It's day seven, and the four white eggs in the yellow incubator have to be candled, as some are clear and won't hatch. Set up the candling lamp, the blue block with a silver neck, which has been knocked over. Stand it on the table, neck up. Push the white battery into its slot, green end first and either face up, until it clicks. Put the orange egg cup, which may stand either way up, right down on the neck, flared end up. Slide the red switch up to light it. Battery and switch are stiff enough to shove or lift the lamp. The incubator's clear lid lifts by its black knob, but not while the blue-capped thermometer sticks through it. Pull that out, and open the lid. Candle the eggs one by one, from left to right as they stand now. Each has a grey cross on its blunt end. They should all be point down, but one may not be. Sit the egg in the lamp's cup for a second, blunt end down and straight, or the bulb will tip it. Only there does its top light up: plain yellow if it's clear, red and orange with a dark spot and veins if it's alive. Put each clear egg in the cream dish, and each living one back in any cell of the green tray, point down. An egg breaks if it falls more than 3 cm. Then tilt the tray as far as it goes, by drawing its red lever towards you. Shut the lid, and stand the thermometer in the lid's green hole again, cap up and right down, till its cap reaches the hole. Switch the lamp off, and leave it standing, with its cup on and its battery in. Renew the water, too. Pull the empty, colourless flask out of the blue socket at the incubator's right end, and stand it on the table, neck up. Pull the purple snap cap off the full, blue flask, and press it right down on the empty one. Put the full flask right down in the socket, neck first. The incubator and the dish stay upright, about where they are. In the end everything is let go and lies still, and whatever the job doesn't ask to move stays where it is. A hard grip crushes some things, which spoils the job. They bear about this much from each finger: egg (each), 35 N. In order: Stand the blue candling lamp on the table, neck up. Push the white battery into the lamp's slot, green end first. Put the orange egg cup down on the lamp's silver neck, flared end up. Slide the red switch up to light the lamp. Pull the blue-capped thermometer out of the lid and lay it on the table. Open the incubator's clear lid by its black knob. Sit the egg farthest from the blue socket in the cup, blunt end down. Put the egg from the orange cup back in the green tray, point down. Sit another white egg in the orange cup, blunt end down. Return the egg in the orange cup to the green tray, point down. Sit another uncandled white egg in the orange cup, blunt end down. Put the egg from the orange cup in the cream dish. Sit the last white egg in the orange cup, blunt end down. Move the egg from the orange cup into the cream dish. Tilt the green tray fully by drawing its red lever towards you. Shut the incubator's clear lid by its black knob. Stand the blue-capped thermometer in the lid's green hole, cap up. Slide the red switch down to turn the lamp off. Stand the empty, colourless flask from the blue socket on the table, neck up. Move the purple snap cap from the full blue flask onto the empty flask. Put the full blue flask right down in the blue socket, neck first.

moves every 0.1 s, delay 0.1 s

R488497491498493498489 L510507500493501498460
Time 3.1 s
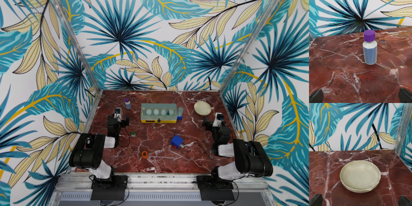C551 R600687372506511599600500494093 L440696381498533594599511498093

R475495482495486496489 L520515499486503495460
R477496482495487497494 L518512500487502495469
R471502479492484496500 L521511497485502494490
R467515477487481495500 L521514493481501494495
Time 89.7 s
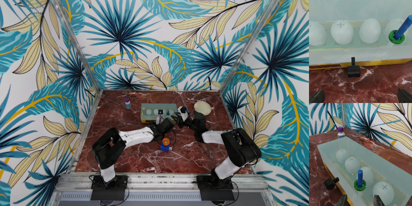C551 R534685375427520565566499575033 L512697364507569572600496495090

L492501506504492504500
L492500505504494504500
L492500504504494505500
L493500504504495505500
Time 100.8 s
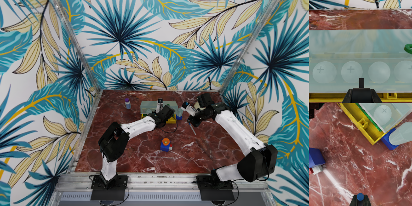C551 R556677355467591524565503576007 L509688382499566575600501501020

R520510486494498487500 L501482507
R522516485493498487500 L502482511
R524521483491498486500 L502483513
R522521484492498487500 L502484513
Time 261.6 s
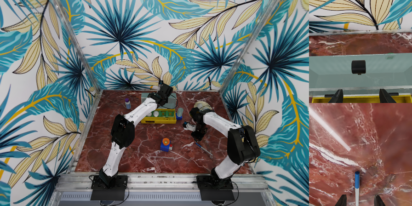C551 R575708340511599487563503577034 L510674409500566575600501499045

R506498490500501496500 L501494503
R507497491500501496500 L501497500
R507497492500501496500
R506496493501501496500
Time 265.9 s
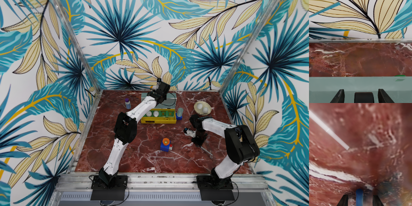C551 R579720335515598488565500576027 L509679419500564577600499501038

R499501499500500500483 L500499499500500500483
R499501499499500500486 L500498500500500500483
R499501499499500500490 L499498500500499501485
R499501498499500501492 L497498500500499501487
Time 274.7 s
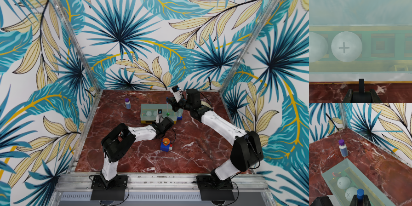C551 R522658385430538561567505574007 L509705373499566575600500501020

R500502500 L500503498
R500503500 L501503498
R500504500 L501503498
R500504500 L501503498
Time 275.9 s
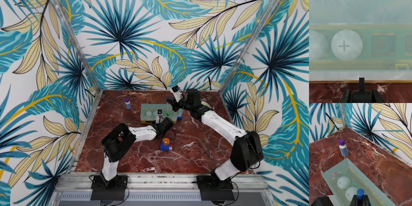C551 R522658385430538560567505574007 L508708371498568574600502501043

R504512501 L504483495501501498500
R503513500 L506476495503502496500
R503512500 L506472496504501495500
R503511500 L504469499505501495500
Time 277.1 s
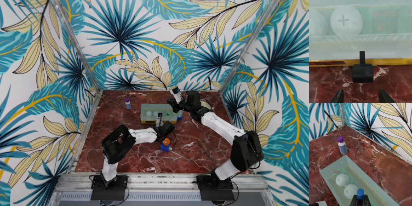C551 R523661385430538561567505574007 L509706366498570572600502500043

R502508500 L502483506504500497500
R502508499 L501492505
R502508500 L501497503
R500505500 L502498502
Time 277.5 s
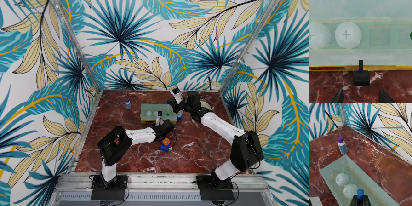C551 R523662385430538560567505574007 L510703366500568574600500500043

R500502500 L502498501
R499502500 L501499501
R500503500
R500503500
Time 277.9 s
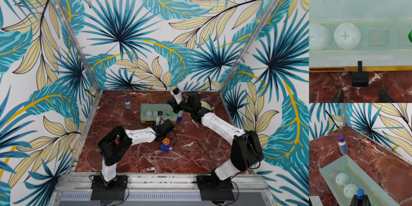C551 R523662385429538560566505575007 L510702367500567574600500500043

R500503500
R500502500
hold
hold
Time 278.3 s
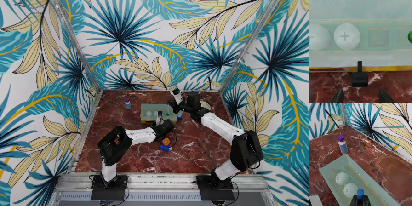C551 R523663385430538560566505575007 L510702367500567574600500500043

hold
R500504500
R501506499500501501494
R501507499
R501506500
R500501501
R500500501
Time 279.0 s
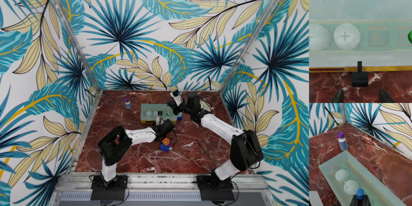C551 R523666384430539560566505575007 L510702367500567574600500500043

R500502501
R500503500
R501505500
R501507500
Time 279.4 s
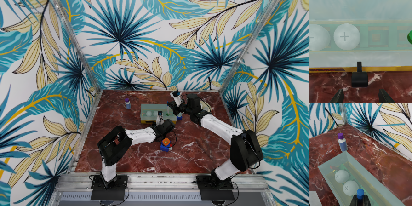C551 R523667384429537560566504575007 L510702367501567574600500500043

R501508500
R501509499
R502508498501501501494
R502506498
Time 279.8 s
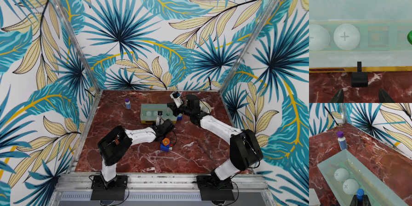C551 R524669384429537560566504575007 L510702367501567574600500500043

R502506498502501502494
R503505498503500503494
R503505497503500503494
R503504498503500503494
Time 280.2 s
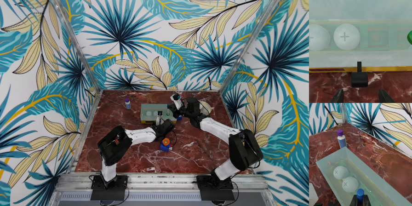C551 R524673383429535561566503575007 L510702367501567574600500500043

R502503498503501503494
R502504498503501503494
R502505498503501503494
R502505498503501504494
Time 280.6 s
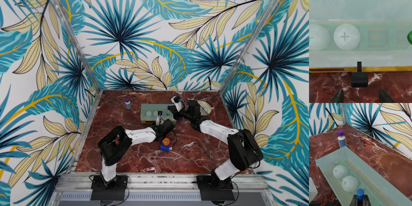C551 R525674382428531562566502575007 L510702367501567574600500500043

R502506498503501504494
R502507499503501504494
R502506499502500503494
R502506499502500503494
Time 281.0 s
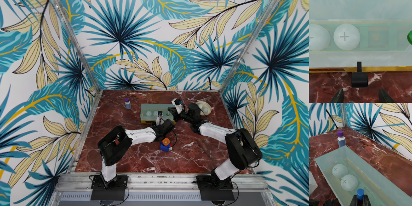C551 R525677381428527563566500575007 L510702367501567574600500500043

R502505500502500503494
R501506499502501503494
R501505500502501503494
R501505500501501503494
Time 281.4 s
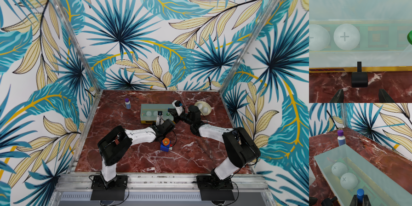C551 R526680380427524564566499575007 L510702367501567574600500500043

R501506500
R500503501
R501503501
R501503501
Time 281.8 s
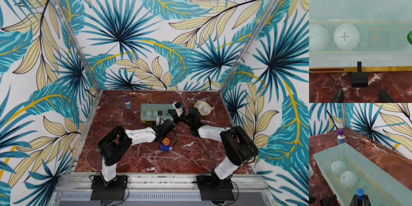C551 R526682380427524564566499575007 L510702367501567574600500500043

R501504501501500502494
R501505501501500503494
R500504500502500503494
R501504500501501503494
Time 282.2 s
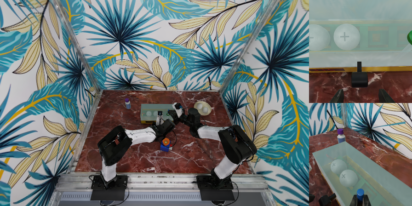C551 R526684380427522564566499575007 L510702367501567574600500500043

R500503501
R500504502
R500503502
R500503501
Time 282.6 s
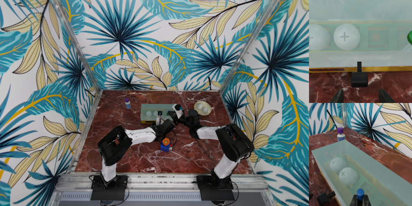C551 R526687380427522564566499575007 L510702367501567574600500500043

R500503501
R500505501
R500506501
R500503501
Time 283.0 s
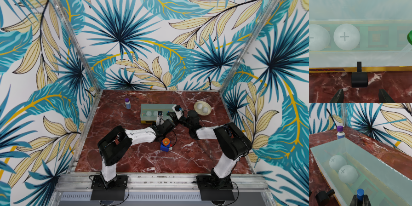C551 R526688380426521564566499575007 L510702367501567574600500500043

hold
hold
hold
hold
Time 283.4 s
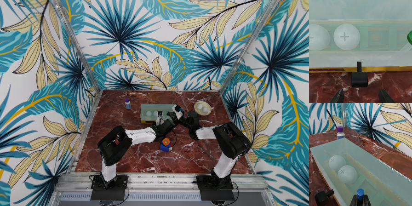C551 R526688380426520565566499575007 L510702367501567574600500500043

R501501501499501501528 L500488492501503500540
R501501501499501500528 L499475484501506499540
R508499494500500500520 L497462482502511498528
R515496487 L494458480501515498508
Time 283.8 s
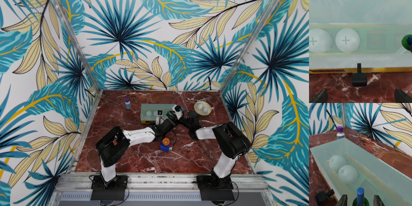C551 R526689380426520565566500575033 L510695365505565576600496497086

R517493485 L494469483500516500500
R519490476500497498500 L494477483499519501500
R517485468501493497500 L495482482499522502500
R512485469501492497500 L495489485498520503500
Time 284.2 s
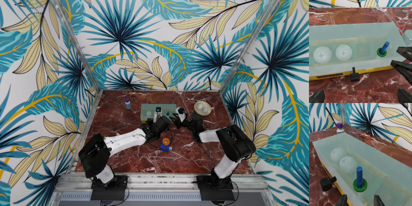C551 R533689373427522564566501575033 L509681361520562576598491481090

R506490464501488495500 L498488487499519502500
R502498459499485493500 L500490487499520501500
R502504451497483491500 L499492485499521501500
R501508449496482490500 L498492485500521501500
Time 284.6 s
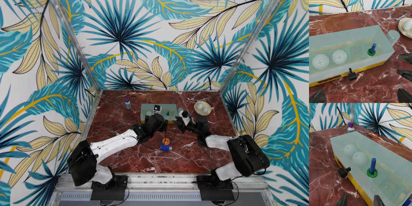C551 R535686363421525557558499581033 L508673358534560573593489465090

R500512448496482489500 L500492485500521500500
R500519447494482488500 L501494484500522500500
R500518460494486490500 L502501487499517501500
R500520461494487490500 L502503486500517501500
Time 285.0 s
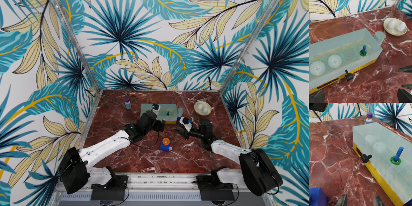C551 R536688350417534545546497589033 L507667356547557568586488451090

R501523459494487489500 L503504486500518501500
R501526452494485487500 L501503485500520500500
R500519461495487490500 L502502488500516500500
R500521461495488490500 L503503486501517499500
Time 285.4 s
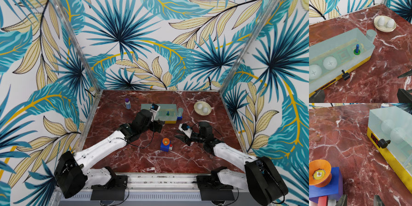C551 R536694340417544535537497593033 L507665354556555562579488440090

R501525459494488489500 L503506485501518499500
R502529453494487488500 L502507485501519499500
R503523464496490489500 L503504488502516498500
R504515478497494492500 L505505485503520497500
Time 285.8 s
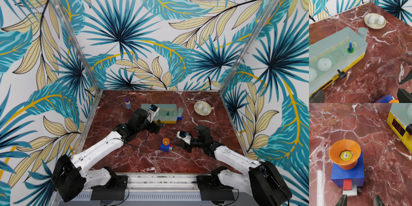C551 R536701329419554523527500596033 L506665351563555554571488430090

R503507489499496495500 L504508482503525496500
R502502494500497497500 L504513481504528496500
R501500495501498498500 L506515479506531495500
R501500496 L508520477507533494500
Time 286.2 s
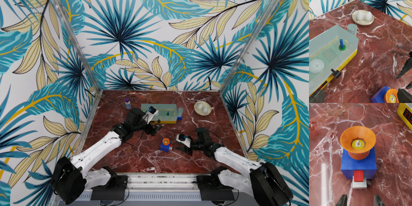C551 R536703327420557521526501597033 L505669348574553542556487418090

R501499496 L508525476507534493500
R500499496 L508532477507534493500
R500499497 L508537476507534493500
L508540476507533492500
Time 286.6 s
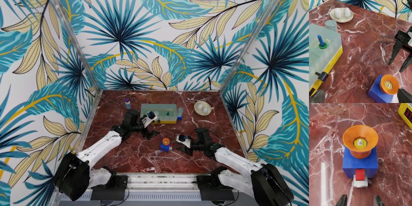C551 R536703326420557520524500597033 L505679344584549522531489406090

L507540476508533491500
L505528480507526492500
L504528480507524492500
L503528481507523491500
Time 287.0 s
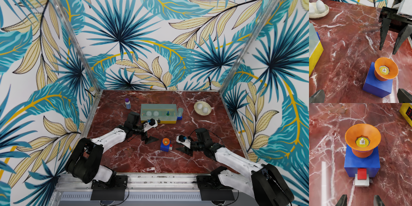C551 R537703326421558520524500597033 L507690340589546504508492401090

L501533481505522492500
L500533482503519493500
L500524483504517493500
L500518485503514493500
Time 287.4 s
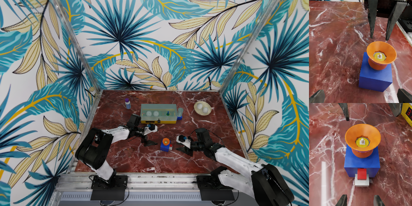C551 R537703326421558520524500597033 L507701337589544491491496400090

L500514487502512493500
L500511489500510494500
L500509489499509494500
L499508490498508495500
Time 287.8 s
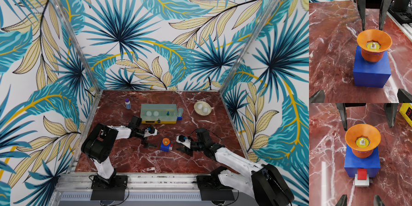C551 R537703326421558520524500597033 L507705336589543485483501401090

L498509489497508495500
L498509489496507495500
L498509489496506495500
L498505489495505496500
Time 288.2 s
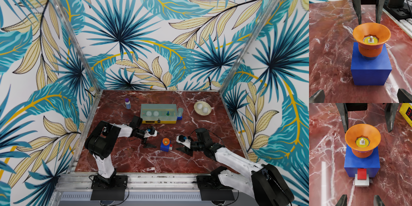C551 R537703326421558520524500597033 L507708336589542482479503402090

L499502490495504496500
L499500491495503496500
L499501490494503496500
L498501490494503496500
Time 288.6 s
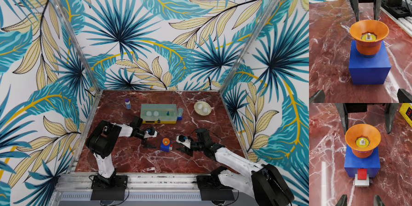C551 R537703326421558520524500597033 L507708335589542481478504403090

L498501490494503496500
L498501492495502497500
L499500494496501498500
L499500496
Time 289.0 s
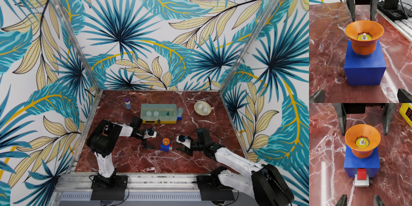C551 R537703326421557520524500597033 L507708334590539478476501403090

L499501497
L499502498
L499502498
L499502498
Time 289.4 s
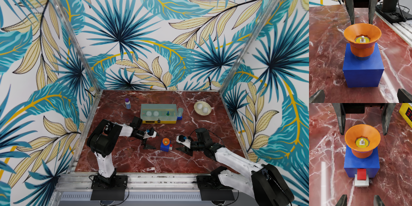C551 R537703326421557520524500597033 L507708333590538477475500403090

L499502499
hold
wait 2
R494503502 L504502499
R489507503 L508503497500500500500
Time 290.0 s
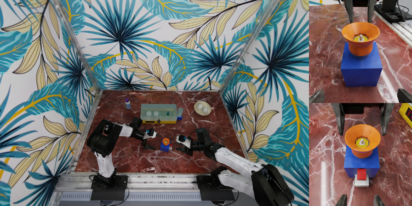C551 R536703326420557520524499597033 L507708333590538477475499403090

R485511505 L511504496
R485512507 L513503498
R485511508 L515503498
R484510508 L514504500
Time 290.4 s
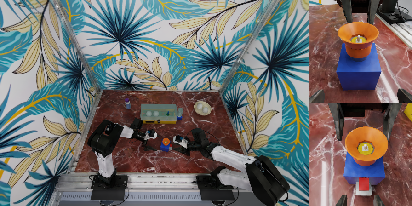C551 R531706327420558518522500598033 L509709331590536476475498403090

R489507507 L514505500
R495504506 L514505501503499501500
R499501506 L514505501503499501500
R500502503 L514504502503498501500
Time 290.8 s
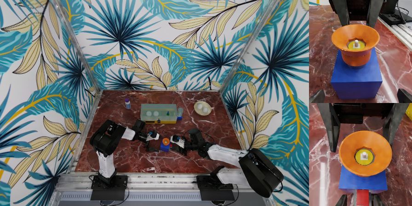C551 R528707328420557519523499597033 L513710330590536475474498403090

R501503501 L511503503503498501500
R501504500 L510503503503498501500
R501504500 L511503503503498501500
R501504499 L511504502503498501500
